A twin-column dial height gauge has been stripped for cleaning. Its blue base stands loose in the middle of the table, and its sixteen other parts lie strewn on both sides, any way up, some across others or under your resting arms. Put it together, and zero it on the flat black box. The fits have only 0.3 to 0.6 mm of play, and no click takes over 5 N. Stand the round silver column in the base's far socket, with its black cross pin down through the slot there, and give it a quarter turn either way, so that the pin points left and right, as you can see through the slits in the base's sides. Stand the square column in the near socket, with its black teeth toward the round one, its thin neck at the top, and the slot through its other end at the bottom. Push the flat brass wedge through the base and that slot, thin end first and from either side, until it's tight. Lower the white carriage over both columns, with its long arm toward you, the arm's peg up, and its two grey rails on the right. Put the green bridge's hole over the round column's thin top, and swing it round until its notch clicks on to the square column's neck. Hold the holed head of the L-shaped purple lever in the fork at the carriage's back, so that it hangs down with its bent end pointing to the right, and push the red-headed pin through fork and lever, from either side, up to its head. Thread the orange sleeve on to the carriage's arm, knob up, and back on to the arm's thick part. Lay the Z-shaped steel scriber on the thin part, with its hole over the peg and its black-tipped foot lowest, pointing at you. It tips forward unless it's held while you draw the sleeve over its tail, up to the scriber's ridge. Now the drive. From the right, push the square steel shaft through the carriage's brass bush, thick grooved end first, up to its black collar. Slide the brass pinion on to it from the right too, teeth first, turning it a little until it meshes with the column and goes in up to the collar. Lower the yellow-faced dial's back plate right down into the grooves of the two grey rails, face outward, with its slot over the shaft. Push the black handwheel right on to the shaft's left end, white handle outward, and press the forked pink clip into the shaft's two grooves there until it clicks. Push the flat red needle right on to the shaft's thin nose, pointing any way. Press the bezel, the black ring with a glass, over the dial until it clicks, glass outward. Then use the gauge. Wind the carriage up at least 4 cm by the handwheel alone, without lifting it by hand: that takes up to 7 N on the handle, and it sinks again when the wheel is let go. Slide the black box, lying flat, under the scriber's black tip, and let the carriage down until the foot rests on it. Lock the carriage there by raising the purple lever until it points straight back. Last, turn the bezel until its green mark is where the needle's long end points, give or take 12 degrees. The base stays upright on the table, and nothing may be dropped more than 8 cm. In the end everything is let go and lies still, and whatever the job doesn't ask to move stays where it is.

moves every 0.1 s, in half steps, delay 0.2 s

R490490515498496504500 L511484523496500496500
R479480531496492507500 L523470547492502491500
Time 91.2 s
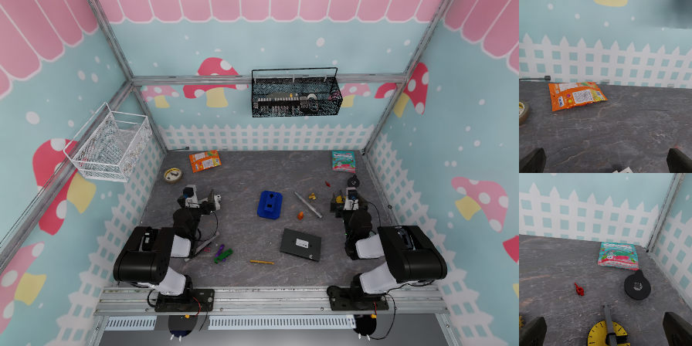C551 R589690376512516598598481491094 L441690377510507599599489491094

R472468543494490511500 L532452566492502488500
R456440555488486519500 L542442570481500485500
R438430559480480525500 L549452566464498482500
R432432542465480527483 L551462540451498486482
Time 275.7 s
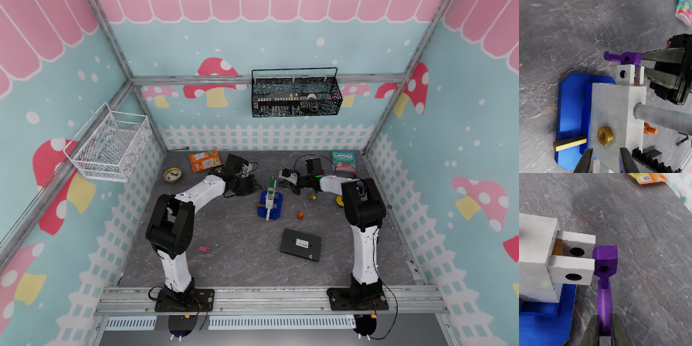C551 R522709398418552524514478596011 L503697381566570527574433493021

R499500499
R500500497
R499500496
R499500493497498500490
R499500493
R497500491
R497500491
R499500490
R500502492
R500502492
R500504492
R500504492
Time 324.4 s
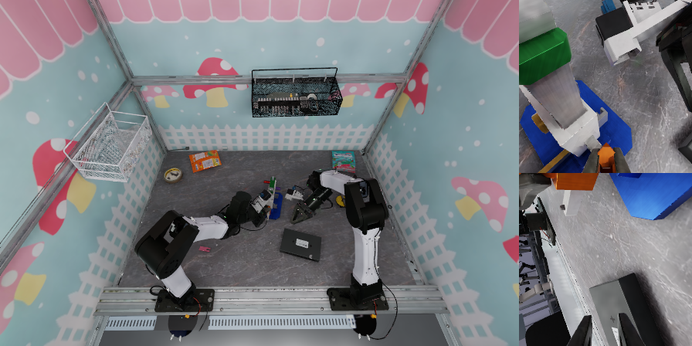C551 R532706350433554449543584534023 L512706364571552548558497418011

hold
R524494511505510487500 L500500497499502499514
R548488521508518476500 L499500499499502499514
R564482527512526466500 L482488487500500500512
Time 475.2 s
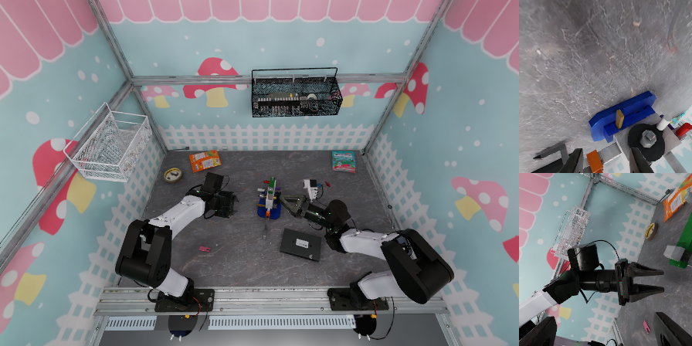C551 R521665355409493540510592537078 L478705363547581535512455589036

L420532410474492536500
L421530407472492535500
L422528406472494535500
L422528400471494536500
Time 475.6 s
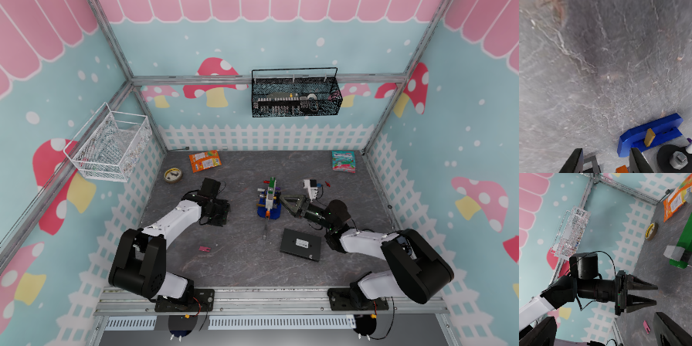C551 R521665355409493540510592537078 L469709353533590528513466593036

L424526396469496535500
L426524399471496533500
L439518418475498526500
L445514428478500523500
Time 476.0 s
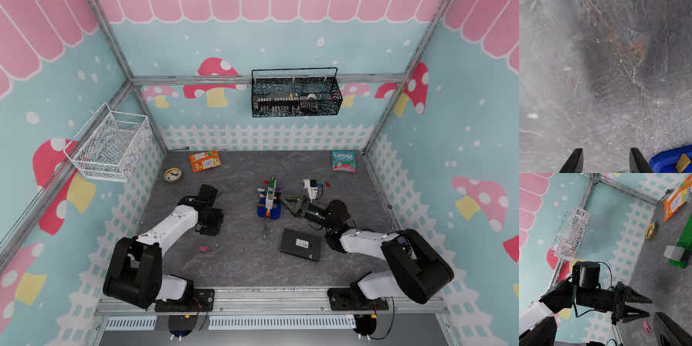C551 R521665355409493540510592537078 L460713342521596518514479597036

L451510434480500522500
L454510434481500521500
L456508437482500519500
L459506442484500518500
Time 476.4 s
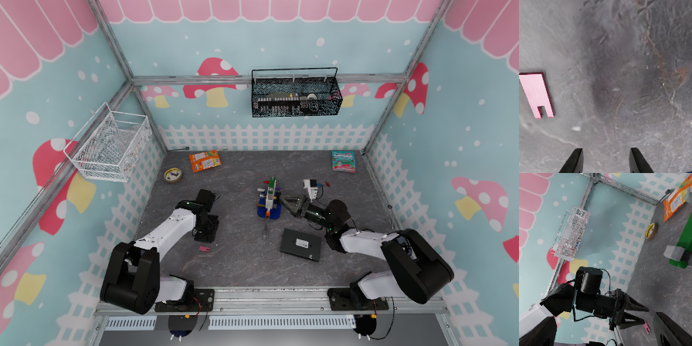C551 R521665355409493540510592537078 L456715336514598512514487598036

L462504448485500517500
L465504451484500515500
L466504452485502514500
L466504452485502514500
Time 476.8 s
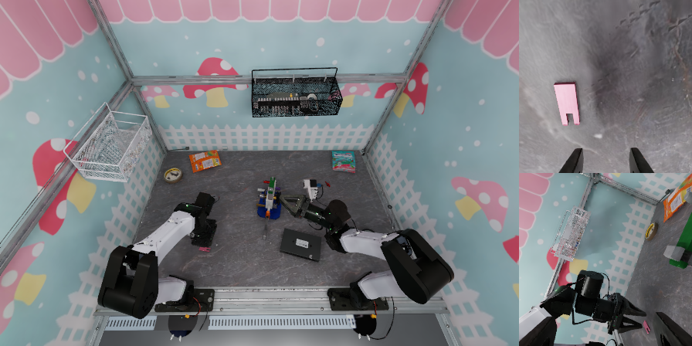C551 R521665355409493540510592537078 L453716332510599508514491599036

L467504454485502514500
L471502458487502512500
L474500464488500511500
L475500465490500510500
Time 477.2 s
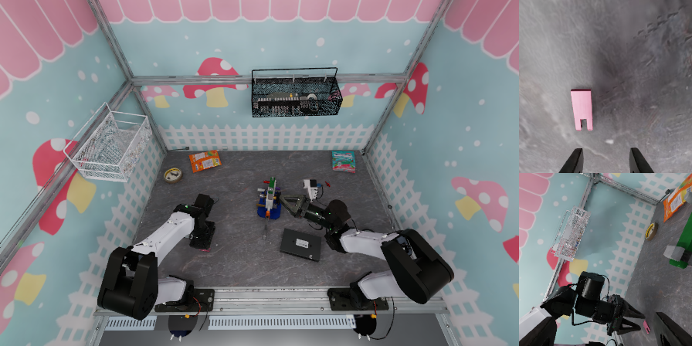C551 R521665355409493540510592537078 L452716330508600505514494599036

L477500467491502511500
L478500468491502511500
L478500468490502510500
L482500473491502508500
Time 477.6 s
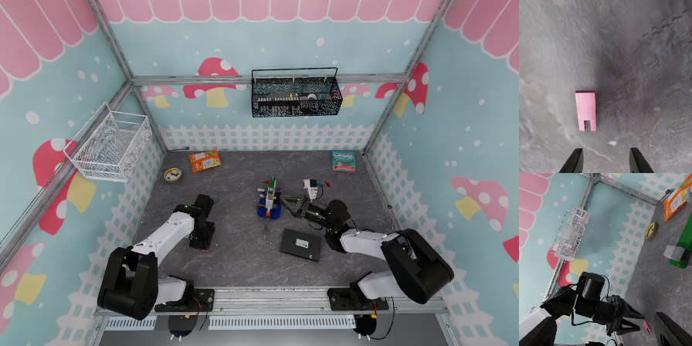C551 R521665355409493540510592537078 L451716329506600505514495599036

L488500481494500505500
L492500488
L496500496
hold
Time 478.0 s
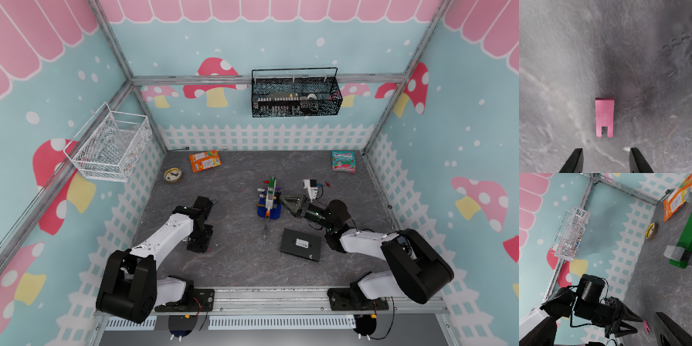C551 R521665355409493540510592537078 L449716325503600501515498599036

hold
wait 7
L504512504
L506522503
L507528504501502499500
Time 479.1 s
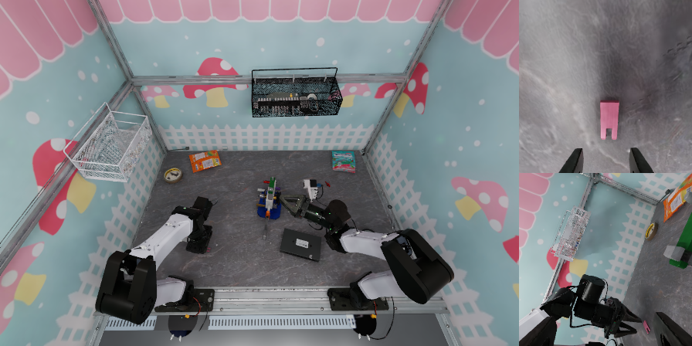C551 R521665355409493540510592537078 L448716325503600501515499599036

L507526504
L507524507
L507522507
L508522506
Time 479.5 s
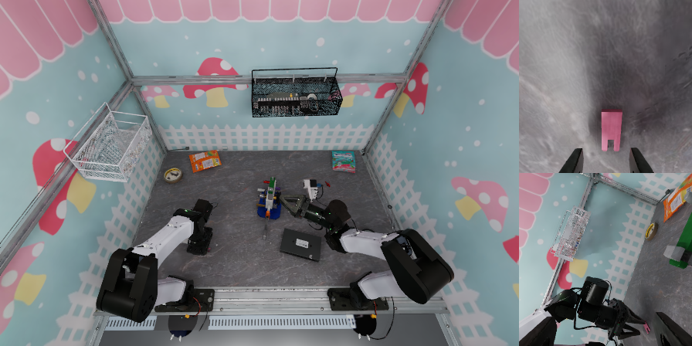C551 R521665355409493540510592537078 L448720325503600501515498599036

L508522506
L507518504
L507512504
L507508504
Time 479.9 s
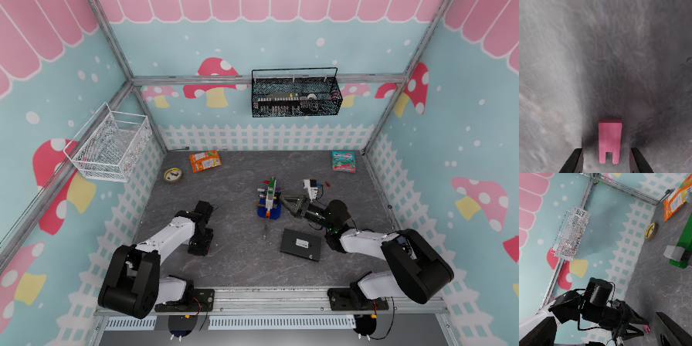C551 R521665355409493540510592537078 L448723325503600501515498599036

L506506503
L504504502
L506504500
L506504500
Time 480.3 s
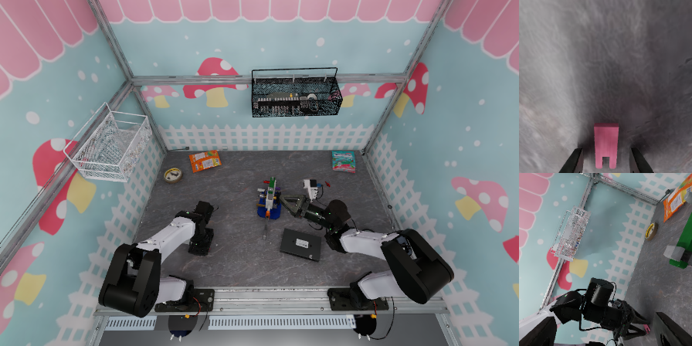C551 R521665355409493540510592537078 L449723326503600502514497599036

L504504499
L506502500
L504502502
L503502500
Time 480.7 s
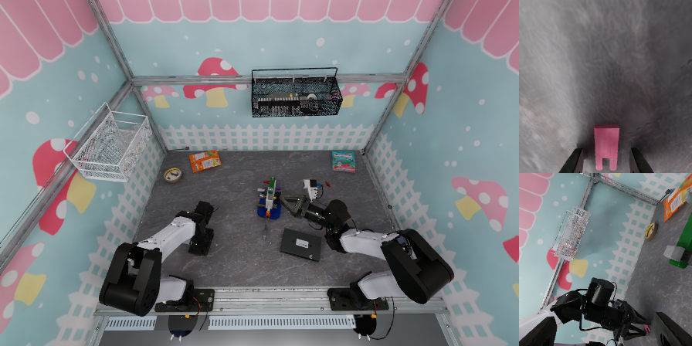C551 R521665355409493540510592537078 L449724325503600502515498599036

L503502500
L503502500
L503502500
L503502500
L503502500
L503502500
L503502500499500499470
L503502500499500499470
L503500500499500499485
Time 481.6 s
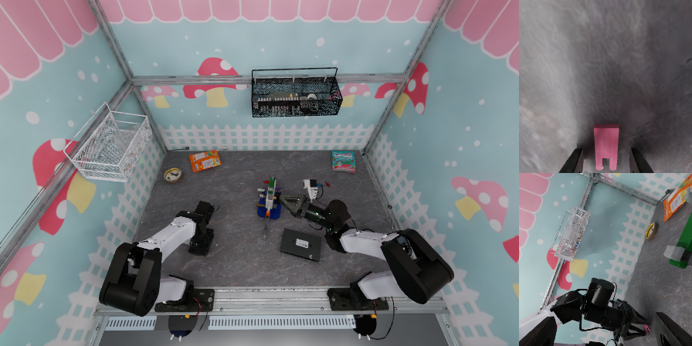C551 R521665355409493540510592537078 L449724325503600502515498599022

L503500500499500499492
L503500500499500499492
L503500500500500500492
hold
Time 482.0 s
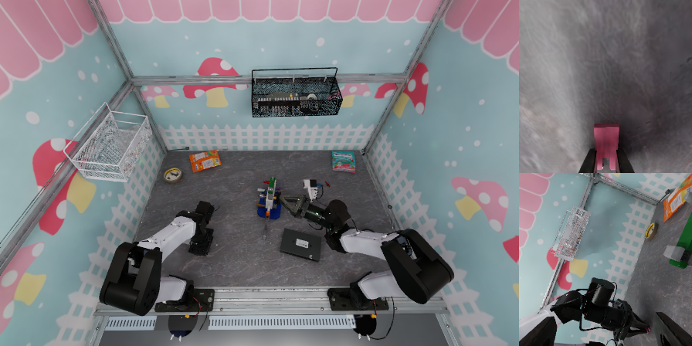C551 R521665355409493540510592537078 L449724325503600502515498599015

hold
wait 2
R474488511500500492500 L503484500
R450474523500500486500 L503468500
R428460532500498483500 L503452500
